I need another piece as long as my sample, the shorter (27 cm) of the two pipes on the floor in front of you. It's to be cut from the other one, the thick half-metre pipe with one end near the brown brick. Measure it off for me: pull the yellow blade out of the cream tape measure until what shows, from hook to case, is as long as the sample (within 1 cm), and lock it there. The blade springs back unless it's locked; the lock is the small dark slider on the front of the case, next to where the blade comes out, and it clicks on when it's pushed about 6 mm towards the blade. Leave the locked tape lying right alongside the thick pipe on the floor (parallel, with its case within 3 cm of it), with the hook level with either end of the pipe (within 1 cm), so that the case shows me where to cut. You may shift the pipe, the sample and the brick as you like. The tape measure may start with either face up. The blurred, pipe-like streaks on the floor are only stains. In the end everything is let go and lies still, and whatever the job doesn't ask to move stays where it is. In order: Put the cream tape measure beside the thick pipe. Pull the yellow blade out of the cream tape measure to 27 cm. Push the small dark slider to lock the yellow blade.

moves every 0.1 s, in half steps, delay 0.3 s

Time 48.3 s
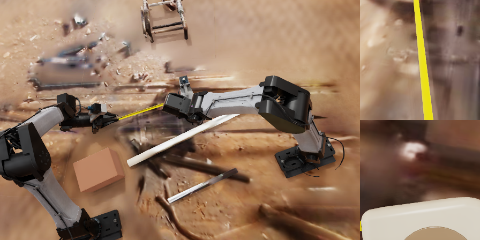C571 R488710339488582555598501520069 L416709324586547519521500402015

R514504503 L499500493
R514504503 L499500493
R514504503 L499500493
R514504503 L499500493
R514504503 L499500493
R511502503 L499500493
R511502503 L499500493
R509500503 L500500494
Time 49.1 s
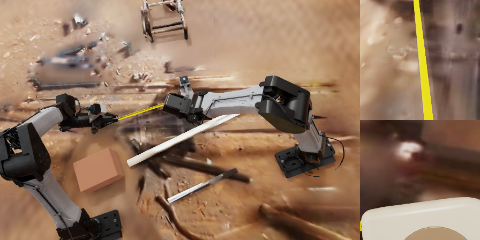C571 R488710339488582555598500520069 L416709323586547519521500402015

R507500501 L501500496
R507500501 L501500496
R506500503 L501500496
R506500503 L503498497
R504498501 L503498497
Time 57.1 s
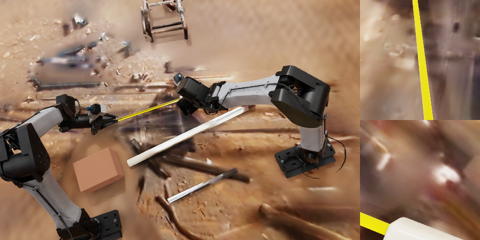C571 R487709344463582543575499566080 L416709323586548518522497403015

R497506497
R497506497
R497506497
R497506497
R500506497
R501506499
R501506499
R501506499
R501506499
R503506497
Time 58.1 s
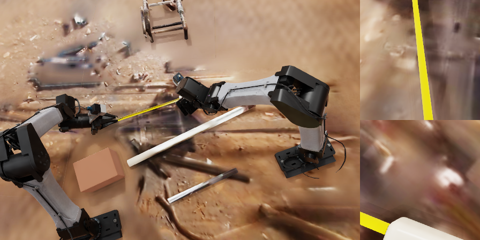C571 R486710344463582543575499566080 L416709323586548519522498403015

R503506497
R503506497
R503506497
R503504497 L499502499
R503504497 L497502497499500499490
R504506499 L497502497
R504506499 L494502497
R504504499497498497482 L494502497
R504504499497498497482 L496504496
R506504497497498497488 L496504496
R506504497497498497489 L496504499
R506504497497500497489 L496504499
R510506499497508494490 L496506499
R514508500500516492490 L496504499
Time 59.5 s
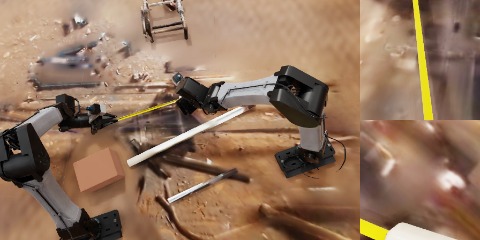C571 R486710344462582543575500566074 L415709323586548518522498402015

R514514497500524492490 L497506497
R520520497499528490490 L499506499
R518518496499522493490 L500506497
R514518494497514494490 L503506497
R514518494497510494490 L504506493494502497520
R514518494497508492490 L503504489493502496520
R516518496497506492490 L497498480489502497516
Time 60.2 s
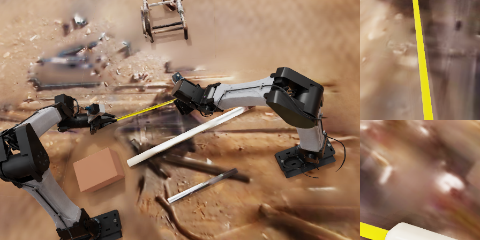C571 R485710344467582547581500559074 L415709323586548519522498403015

R514518494497504492490 L491492472484502496500
R520518491496502490490 L484464473486500497500
R523520489496502487490 L481436476489500500500
R525496489496502487490 L488418466486498511500
R527472487494502486490 L495406456483496523500
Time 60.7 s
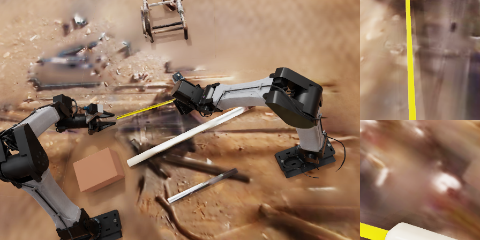C571 R485710344468582547583500556074 L413707321586548517522495403034

R524444484496502487490 L504406436482492535500
R517416483497504492490 L511418418478488543500
R515402465501504499490 L515448397473484547500
R511388446507502507490 L516470390475480548500
R514394418509498514490 L519504370472478548500
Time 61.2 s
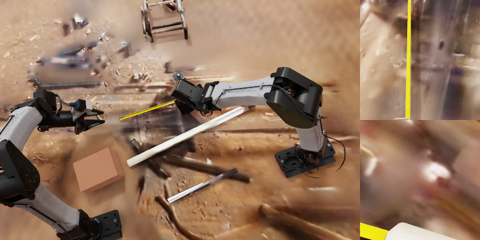C571 R489709343476586545583495555074 L410686315578559522528499404034

R519408401507496518490 L515524360472476548500
R535436388506494514490 L514534349469474548500
R543454385504492513490 L514536343468474547500
R542462384504492513490 L517530354472476543500
R539460384503492514490 L517526366476478538500
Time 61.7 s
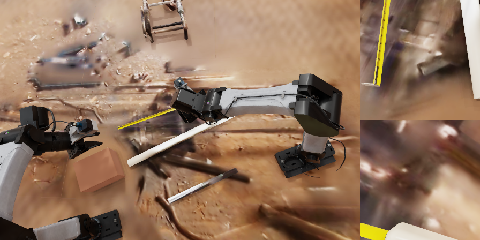C571 R492696327473585545581494559074 L416679289556580522538498407034

R519464398503492520490 L519520407485486524500
R506470411502494527490 L519514440492492511500
R500504443502498521490 L508516474493494504500
R490532468502500518490 L501518490493494504500
R483532492502502516490 L496516499493496504500
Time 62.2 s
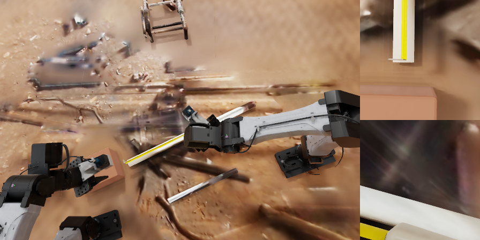C571 R499696302467584542573495568074 L422679265541589520543501410034

R482532504500502514490 L496516501496496504500
R487520507502500513490 L497514503496498504500
R490510510500500511490 L497514506496498504500
R496502507501500510490 L499512507
R501496507501500507490 L497510509
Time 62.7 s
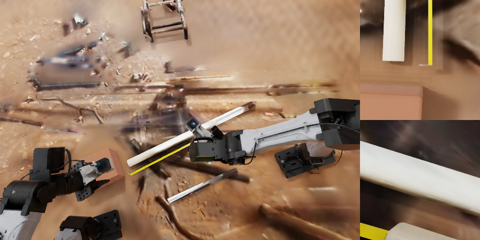C571 R501705299465584541573496569074 L423679264541589519544499410034

R501494504500500506490 L497510509
R497490503501500507490 L499508507
R494486503501500507490 L499508507
R494486503501500507490 L499508507
R494486503500500508490 L497508509
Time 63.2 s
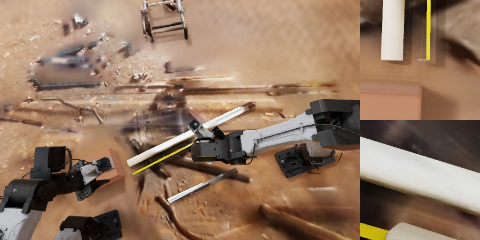C571 R502707299465584541573496568074 L423680264541590518544498410034

R494486503500500508490 L497508509
R494486503501500507490 L499508507
R493486501500500508490 L499508507
R493484501500500508490 L497508509
R493484501500500508490 L497508509
R493484501500500508490 L497508509
R493484501500500508490 L497508509
R493486501500500508490 L497506509
R493486501501500507490 L499506507
R494484503501500507490 L499504507
R493484501501500507490 L499502507
R493484501501500507490 L499502507
R494484503501500507490 L500502506
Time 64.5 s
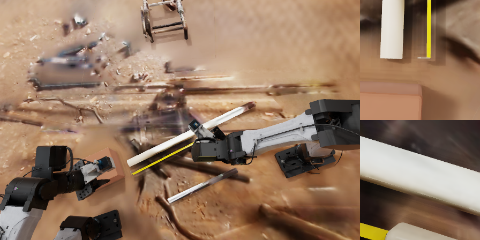C571 R502708299465584541573497568074 L423681264540590517545498411034

R494484503501500507490 L500502506
R494484503500500506490 L500502506
R494484503500500506490 L500502506
R494484503500500506490 L500502506
R493484501500498506490 L499502504
R493484501500498506490 L499502504
R494484500500498506490
R494484500500500506490
R494484500500500506490
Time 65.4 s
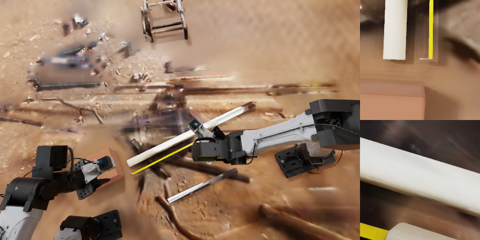C571 R502708299465584542573497568074 L423681265539590518545499411034

R494484500500500506490
R494486500500500506490
R492490500501500507490
R494492500
R497496500501500504490
R499496501500500503521
R499494501500500503521
R497494500500500503516
R501496501
